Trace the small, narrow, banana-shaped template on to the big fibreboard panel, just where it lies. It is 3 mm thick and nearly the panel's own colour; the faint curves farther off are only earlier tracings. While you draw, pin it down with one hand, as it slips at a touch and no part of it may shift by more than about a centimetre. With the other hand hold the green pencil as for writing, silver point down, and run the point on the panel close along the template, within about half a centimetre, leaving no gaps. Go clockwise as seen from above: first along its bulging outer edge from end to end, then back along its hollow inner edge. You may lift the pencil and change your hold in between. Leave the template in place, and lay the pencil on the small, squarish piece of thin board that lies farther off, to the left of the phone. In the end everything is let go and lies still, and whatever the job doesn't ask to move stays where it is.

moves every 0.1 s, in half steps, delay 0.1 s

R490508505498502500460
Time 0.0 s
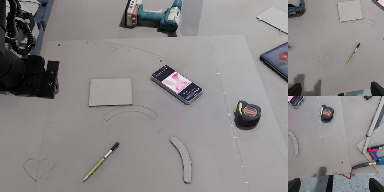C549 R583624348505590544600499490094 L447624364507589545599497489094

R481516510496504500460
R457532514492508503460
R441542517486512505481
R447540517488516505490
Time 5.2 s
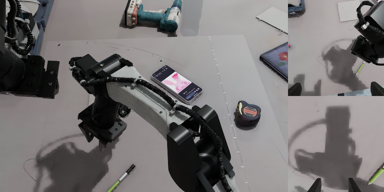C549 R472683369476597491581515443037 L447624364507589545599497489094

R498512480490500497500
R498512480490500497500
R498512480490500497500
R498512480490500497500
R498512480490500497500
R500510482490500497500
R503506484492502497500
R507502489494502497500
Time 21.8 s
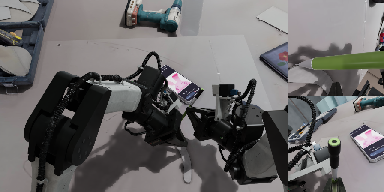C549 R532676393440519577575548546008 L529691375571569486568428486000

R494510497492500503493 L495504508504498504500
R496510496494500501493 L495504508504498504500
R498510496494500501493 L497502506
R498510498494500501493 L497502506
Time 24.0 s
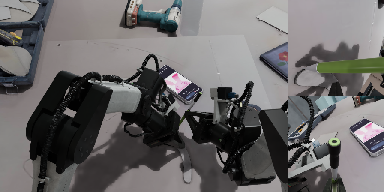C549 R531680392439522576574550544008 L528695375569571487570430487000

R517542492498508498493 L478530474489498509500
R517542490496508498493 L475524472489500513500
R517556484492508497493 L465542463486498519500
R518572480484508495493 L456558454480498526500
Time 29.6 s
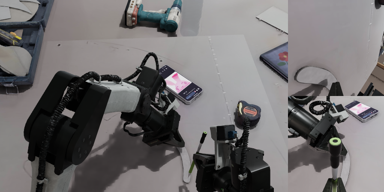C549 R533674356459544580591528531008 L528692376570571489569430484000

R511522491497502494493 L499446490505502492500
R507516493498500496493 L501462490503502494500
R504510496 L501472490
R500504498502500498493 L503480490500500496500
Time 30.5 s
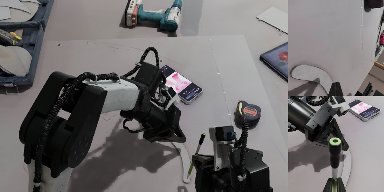C549 R532675355458544579591528532008 L528689377571570491568429482000

R499486510 L503498492
R499488510 L503498492
R499488510 L501498492
R499488510 L501500490
R499488510 L501498490
R499486510 L501498490
R499488510 L501500490
R501488508 L501498490
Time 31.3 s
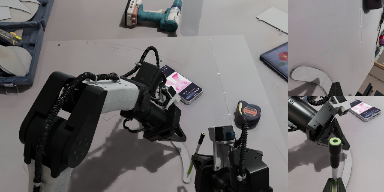C549 R532674355458544579590528532008 L529689377571570492568429482000

R501490508 L501500490
R501492508 L501498490
R501492508 L501500490
R501492508 L501500490
R501490508 L501500490
R501490508 L501498490
R501492506 L501500490
R501494506 L501500490
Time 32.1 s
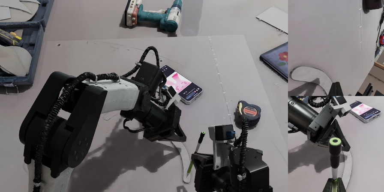C549 R532674356458544580590528532008 L529689377571570492568429482000

R501494506 L501500490
R501494506 L501500490
R501494506 L501500490
R501494506 L501500490
R501494506 L499500492
R500496504 L497500492
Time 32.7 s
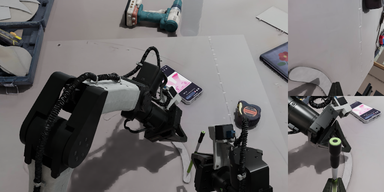C549 R532673356458543580590528533008 L529689377571570491568429482000

L497498494
L498498496
L498496496
L498496496
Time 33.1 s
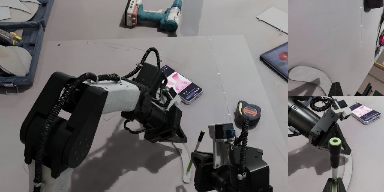C549 R532673356458542580590528533008 L529689377571570491568429483000

L498496496
L498496496
L498496496
L498496496
L498496498
L500494500
L500494500
L500494500
R504498502503504492493 L497496494501508506500
R504498504509508483493 L497498488501514512500
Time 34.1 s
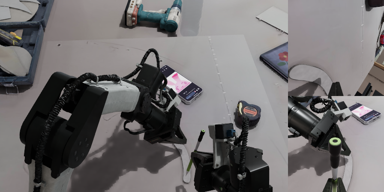C549 R531673356458542580590528533008 L529690376571570491568429483000

R502494502512510477493 L495496486506522520500
R500488502514512475493 L497494492510528525500
R499484506520514472493 L495498494511532529500
R497478508523516470493 L489510493509534535500
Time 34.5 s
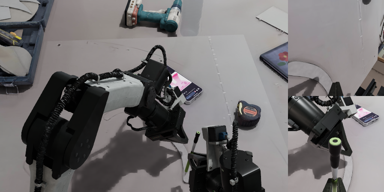C549 R529673355463542583593519532008 L530686375566574488570434474000

R499480508523518468493 L483524487508536539500
R503482506523520468493 L476530482506536544500
R507484505523520468493 L474528480506536544500
R508486503521520468493 L474524482506536544500
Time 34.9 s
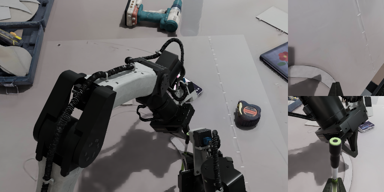C549 R525671355471539588596504529008 L531685376553583485573446458000

R508488501521520468493 L473524484506536544500
R506486499521520468493 L473524484506536544500
R506486497519520468493 L471524485506536544500
R506486497519520468493 L469522485506536544500
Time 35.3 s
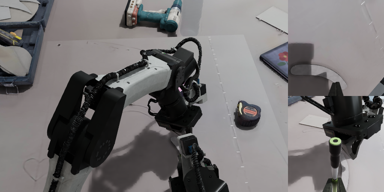C549 R523671353481534592596488524008 L531685375537591484572461442000

R508488497519520468493 L469522487506536544500
R508496495519520468493 L467522489506536546500
R507504493519520468493 L467526489506536548500
R505506493519520468493 L465528489506538548500
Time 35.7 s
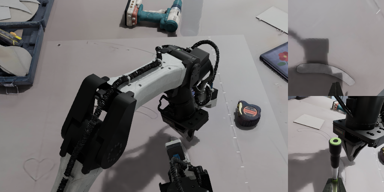C549 R521671352490529595595474518008 L531685375521597486566475429000

R505510493519520470493 L463530487506538548500
R505512493520520472493 L463530489506538548500
R507514493518518476493 L463530491506534546500
R509510493516516478493 L463528495506530542500
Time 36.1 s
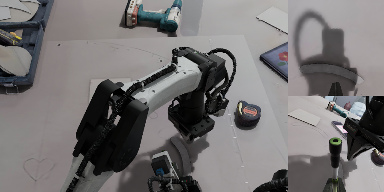C549 R519676350499522597591459510008 L531687374504599490556490418000

R512500497513514485493 L463524495503522536500
R510498497511512487493 L466520497501518532500
R510502497509512487493 L468518499500516528500
R512508495505510488493 L472518497498514524500
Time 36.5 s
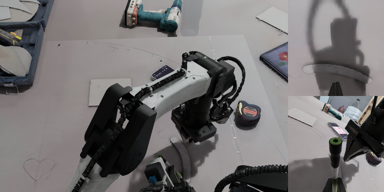C549 R518677349504516599589454504008 L530688374494600495548499412000

R514508497503508488493 L471518495496512522500
R516504497501506490493 L473516494496508520500
R514506499499504488493 L475516494496506518500
R510508497497502490493 L482516498497504514500
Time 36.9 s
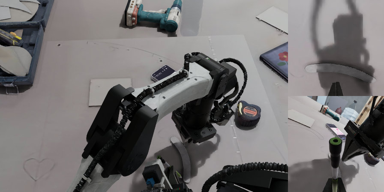C549 R518677349506513599589454501008 L529689374490599496545501411000

R508508497495500490493 L486516501499502512500
R504508498495498492493 L491516507501500510500
R502508496493496493493 L493518509501500510500
R502508496493496493493 L493518509501500510500
R502508496493496493493 L493518509501500510500
R502508498495496492493 L491518507501500510500
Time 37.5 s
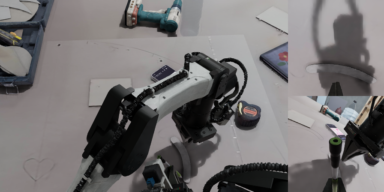C549 R518676349506513599589454501008 L529689375491599497545501411000

R502510498495496490493 L491516507501500510500
R502510498495496490493 L491518507501500510500
R502510498495496490493 L490516505501500510500
R502510496495496490493 L490516505501500510500
R502510496495496490493 L490518505501500510500
R502510498495496490493 L488518505501500510500
R502510498495496490493 L488518505501500510500
R504510496495496490493 L488516503499500512500
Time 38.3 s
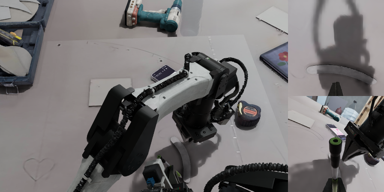C549 R518676349506514599589454501008 L530689375491600497545502411000

R504510498495496490493 L486518503499500512500
R504510498495498490493 L486516501499500512500
R506518497495498490493 L472532506495498514500
R508526497495498490493 L459548510491494517500
R512532497493498487493 L458560506488494521500
R516538497493498485493 L458568502486496521500
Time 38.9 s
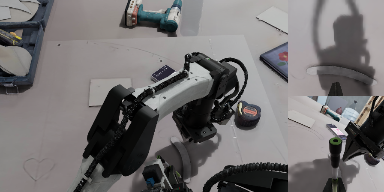C549 R518677349506514599589454501008 L530690375491600497546502411000

R518536498493498485493 L462564497486496521500
R520538498493498485493 L466550497490498519500
R520536498493498485493 L475536488489500515500
R522534498493500487493 L478532480487502513500
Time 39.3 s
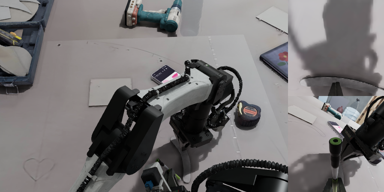C549 R517680349505515599588452503008 L528696375487599493546500411000

R524544494488496483493 L476548476485502515500
R523556490484494479493 L471566472484502520500
R546550494486504477493 L468576475482502520500
R568546498486514473493 L468582475482500520500
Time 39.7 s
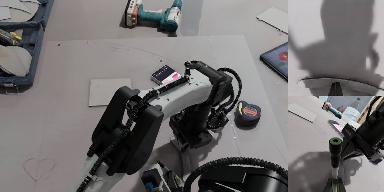C549 R518681349505515599587452503008 L527697375486599492546499411000

R545546504486506477493 L468580475482500520500
R513546507486496481493 L468580475482500520500
R512546505486496479493 L468580475482500520500
R517546507486498477493 L468580475482500520500
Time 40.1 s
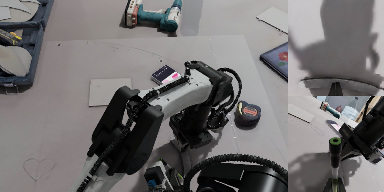C549 R519681351507514599588453501008 L527697375486599492546500411000

R523546508484502475493 L468580475482502520500
R527548510484504473493 L468580475482502520500
R528548518484504473493 L468580475482500520500
R528548522484506475493 L468580475482500520500
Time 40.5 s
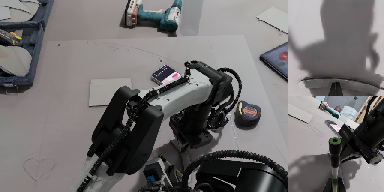C549 R519681353508514599588453499008 L527697375486599492546500411000

R528548524484506475493 L468580475482500520500
R526548526484506477493 L468580475482500520500
R524548524484504477493 L468580475482502520500
R522548524484504477493 L468580475482502520500
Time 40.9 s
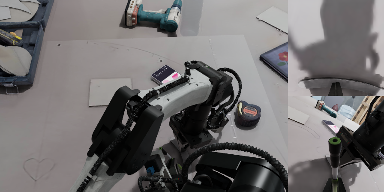C549 R520681358512514598588453496008 L527697375486599492546499411000

R522550524484504475493 L468580475482500520500
R522554524482504476493 L468580475482500520500
R522558522480502474493 L468580475482500520500
R524562522477502472493 L468580475482500520500
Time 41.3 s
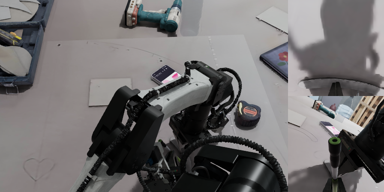C549 R519681363515513598588453493008 L527697375486599492546499411000

R524564522477502472493 L466580475482500520500
R522564522477502472493 L466580475482500520500
R520564522478502474493 L466580475482500520500
R520566520478502474493 L467580473482502520500
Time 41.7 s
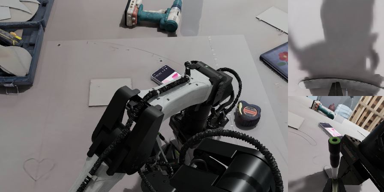C549 R519681368516512598588453492008 L527697375486599492546499411000

R518566520478502476493 L467580473482502522500
R518566520476500476493 L466580475482500522500
R516566521476500476493 L466580475482500522500
R512568521476500478493 L466580475482500522500
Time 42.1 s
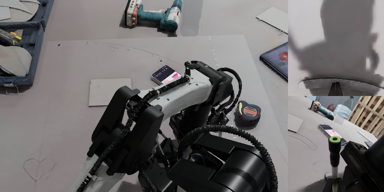C549 R517681372517512598588453491008 L528697375486599492546499411000

R510568523478500478493 L465580473482502522500
R510568521478498478493 L466580475482502522500
R508570519478498478493 L465580473482502522500
R508570517476498478493 L465580473482500522500
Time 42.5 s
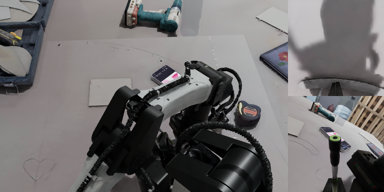C549 R515681377517511598588453490008 L528697375486599492546500411000

R508570519476498480493 L465580473482500522500
R510572517476498480493 L465580473482500522500
R515574515476502476493 L465580473482502522500
R521576512473504472493 L465580473482502522500
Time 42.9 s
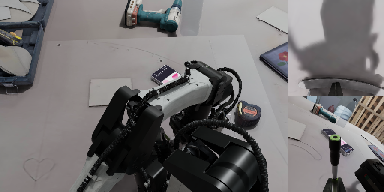C549 R513681380517511598588453490008 L528697375486599492546500411000

R533576507473510470493 L465580473482502522500
R543576504473514466493 L465580473482500522500
R548578502471516464493 L465580473482500522500
R556580501471518462493 L465580473482500522500
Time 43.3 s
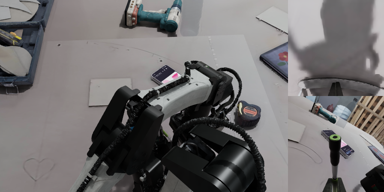C549 R512682383519511598586451489008 L528697375486599492546500411000

R540552496477514472493 L465580473482502522500
R524526496486510481493 L465580473482502522500
R505500493493506491493 L465580473482502522500
R501494494495506492493 L465580473482500522500
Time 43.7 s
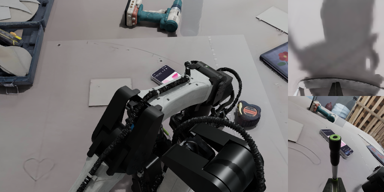C549 R512682385521512597585449488008 L528697375486599492546500411000

R498474496500506500493 L465580473482500522500
R490452499507504507493 L465580473482500522500
R492448501507504509493 L470550481485502517500
R498452500507504507493 L475522486491502513500
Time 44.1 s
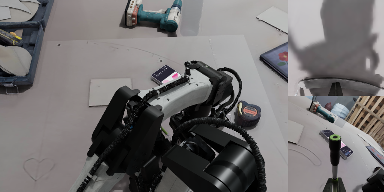C549 R510679385521511597585450487008 L528697375486599492546500411000

R504464500505504506493 L479494492495502510500
R508478497 L479486494497500508500
R508482497 L484466497500500504500
R508480497 L486450499504500502500
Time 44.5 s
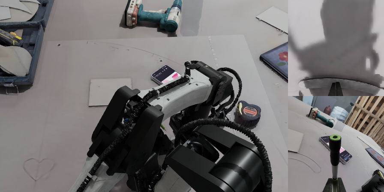C549 R510676385521509597587453486008 L528697375486599492546500411000

R508480497 L488438501506502499500
R508482497 L490428503508502497500
R508486497 L488438501506500499500
R508488497 L486444499506500499500
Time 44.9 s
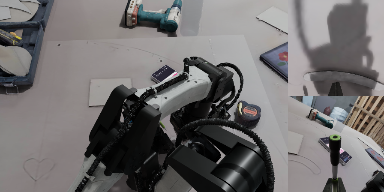C549 R509674385521508598587454485008 L528693375489599495546501411000

R508488497 L486450499
R508488497 L486450497504500502500
R508490497 L484456497
R506494497500504502493 L490462495
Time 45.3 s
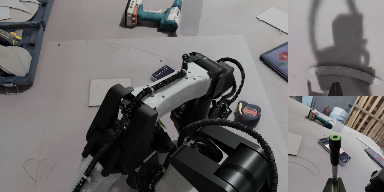C549 R510673385521508597587454485008 L529690376491600497546502411000

R504498500502502502493 L493468491502502502500
R502496500502502504493 L497474488500502500500
R500494500505500506493 L499476486
R500496500505500506493 L497476486
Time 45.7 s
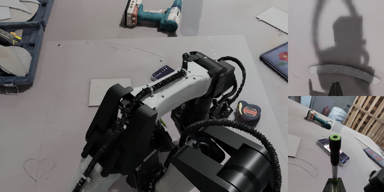C549 R510672385522508597588455484008 L529689376492600498546502411000

R500494500504500504493 L495478488
R500494500504500504493 L493478491
R500494500504500504493 L493478493
R500494500504500504493 L493476493
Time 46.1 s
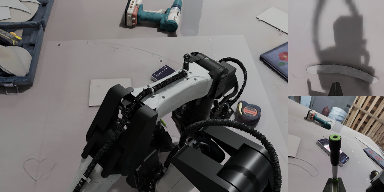C549 R510672385522508597588455483008 L529689375491600497546502411000

R500494500504500504493 L493476495
L493476495
L495476494
L495476494
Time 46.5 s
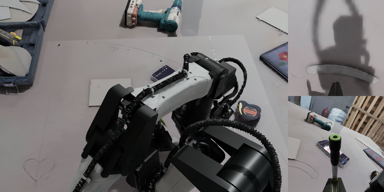C549 R510671385522506597589457483008 L529689375491600497546502411000

R502506500 L493476495
R502508500 L493476495
R502508500 L495476494
R502510500 L495476494
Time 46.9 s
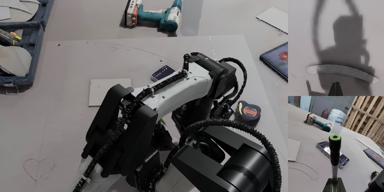C549 R510670385522505597589458482008 L529689375491600497546502411000

R502510500 L493476495
R505534492491500491493 L489506491495500507500
R511558483484502483493 L481534488489500513500
R514574479480502478493 L477554486485500517500
R515590471474502474493 L474566482484500520500
R517602468471504470493 L472574480482500520500
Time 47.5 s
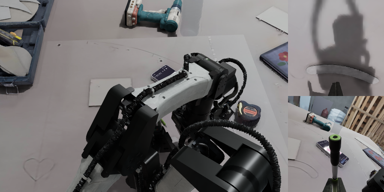C549 R510671384523506597588457482008 L529690375490599496546501411000

R516596473476504476493 L474564482484500520500
R514586477482504483493 L475552484485500517500
R513578485487502489493 L477542490489500515500
R511570489489502491493 L476532496491500513500
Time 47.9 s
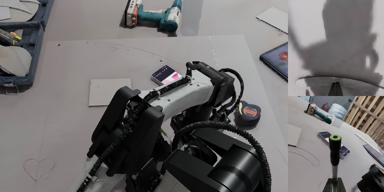C549 R511678381524510596585451484008 L528696374486599492546499411000

R507560493492502495493 L473548492489500513500
R506550495494502497493 L471570487485500517500
R507560491489500493493 L470580483483500518500
R509578489483498485493 L470588479484500520500
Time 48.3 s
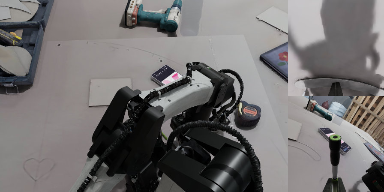C549 R511682381525511596585450483008 L528697373486599492546499411000

R532576493480502484493 L468588479484500520500
R554572499478506484493 L468588479484500520500
R541584508474502480493 L468586479482500520500
R525594516470498479493 L468586479482500520500
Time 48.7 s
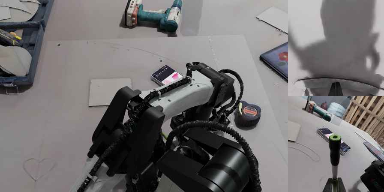C549 R512681381526510596586452481008 L528697374486599492546499411000

R522594516470498477493 L468586479482500520500
R526594518470502475493 L468588479484500520500
R531594509467502473493 L468588479484500520500
R532596499467504469493 L468586479484500520500
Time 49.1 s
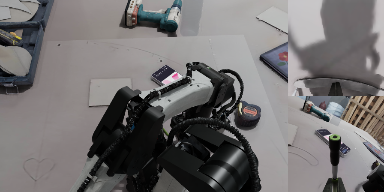C549 R512681384528510596586453480008 L528697374486599492546499411000

R534596495465504467493 L468586477482500520500
R538596495465506467493 L466588477482500520500
R541596492465508465493 L468586477482500520500
R545596492465510465493 L468586479482500520500
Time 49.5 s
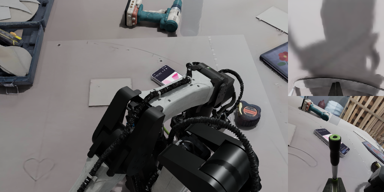C549 R513681385529510595585452479008 L528697374486599492546499411000

R547590492467510467493 L468586479482500520500
R552584493467510469493 L468588479482500520500
R534560495476506476493 L468588479484500520500
R514534497482502483493 L468586479484500520500
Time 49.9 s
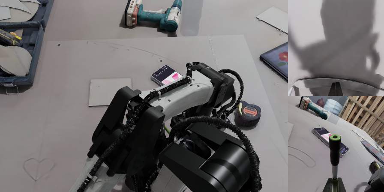C549 R514682386531511594584450478008 L528697374486599492546499411000

R494510499489500491493 L468588479482500520500
R490502499491498493493 L468586477482500520500
R488488501496500496493 L468586479482500520500
R486472503500500502493 L468588479484500520500
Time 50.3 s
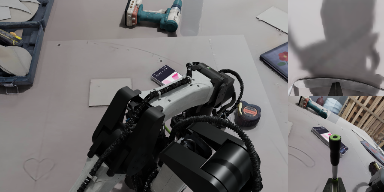C549 R513682387532512594583449478008 L528697374486599492546499411000

R486466503 L473558484487500515500
R490468503502500504493 L477528492493500511500
R496476502 L482502496499500506500
R498486502 L484494499
